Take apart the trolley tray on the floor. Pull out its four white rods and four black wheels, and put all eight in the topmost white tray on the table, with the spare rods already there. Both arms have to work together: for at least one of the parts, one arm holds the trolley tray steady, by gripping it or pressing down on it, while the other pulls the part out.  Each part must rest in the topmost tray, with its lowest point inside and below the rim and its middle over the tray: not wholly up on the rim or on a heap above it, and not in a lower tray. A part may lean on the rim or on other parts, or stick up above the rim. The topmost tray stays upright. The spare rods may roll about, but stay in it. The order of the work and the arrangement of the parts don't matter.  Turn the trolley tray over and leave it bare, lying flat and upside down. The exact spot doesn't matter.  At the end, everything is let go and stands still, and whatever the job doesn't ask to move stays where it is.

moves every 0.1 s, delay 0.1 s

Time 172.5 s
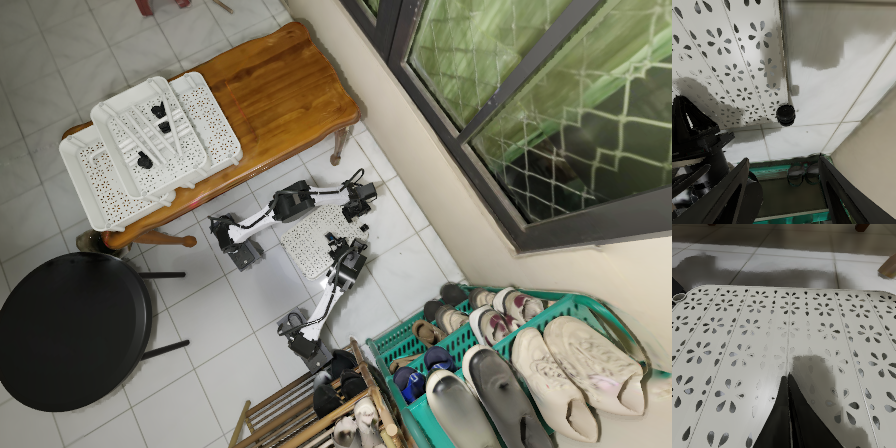C579 R488834295443557559573504568000 L526807314526594477585489552068

R499541474485504492500 L513536481493497500500
R499541474485504492500 L509537480493498501505
R499541474485504492500 L511534482494499500505
R499540474485504492500 L512533482495499499500
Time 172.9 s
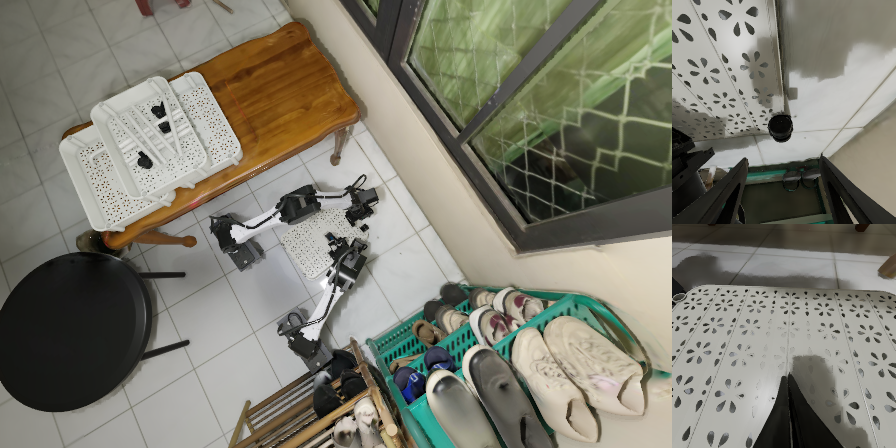C579 R488834295443557559573504568000 L529818313528593475583490555072

R499541474485504492500 L508533482495499500500
R499541474485504492500 L505526482495499501500
R499541474485504492500 L505522483495500501500
R499541474485504492500 L505518485495500500500
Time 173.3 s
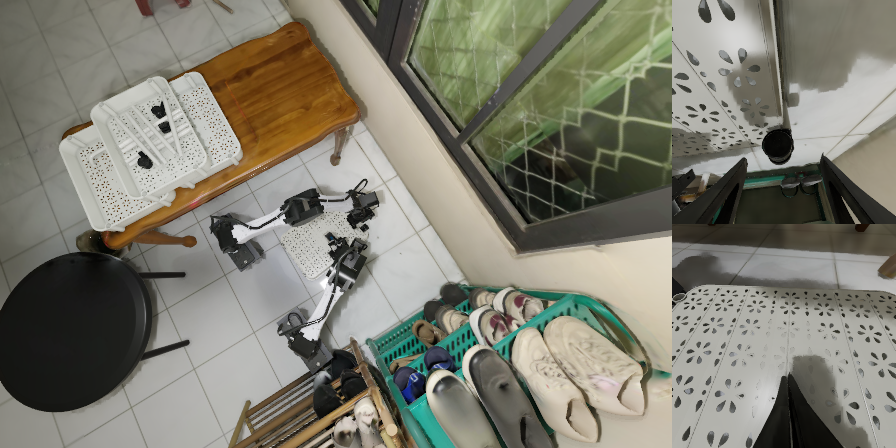C579 R488834295443557559573504568000 L531825311528593475582490556072

R499541474485504492500 L504518485496500500500
R499540474485504492500 L502518484496500501500
R499541474485504492500 L502518484496501501500
R499541474485504492500 L502518484496501501500
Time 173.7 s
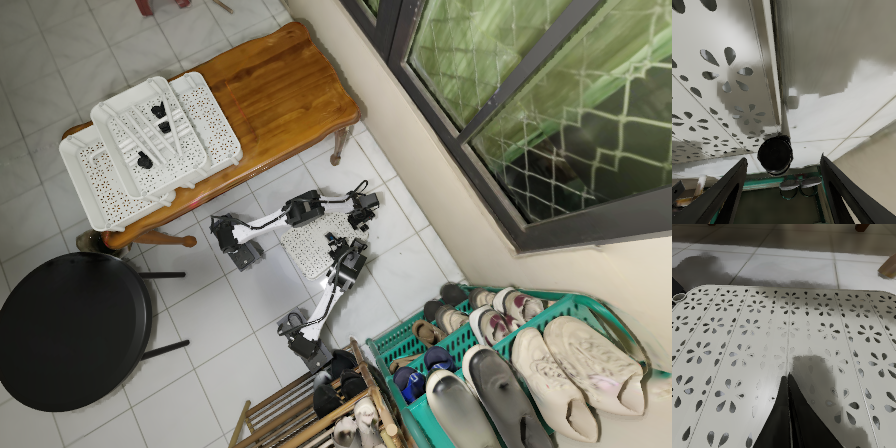C579 R488834295443557559573504568000 L532828311529592475582490556072

R499540474485504492500 L501518484496501501500
R499541474485504492500 L500516484496500501500
R499541474485504492500 L499513485496500501500
R499540474485504492500 L500511485496501501500
